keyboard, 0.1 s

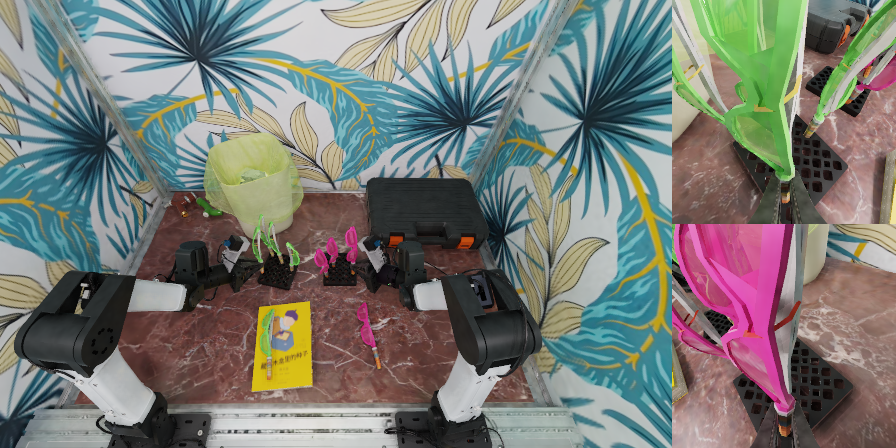R 65 725 417, -77 41 49, 59 16 79, 10. L -213 723 418, 76 40 52, 61 -15 -78, 9. Camera 793, 1 79 62, 100 -1 0

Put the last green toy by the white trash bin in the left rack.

R> a1 f2 x10 L> f1 x9
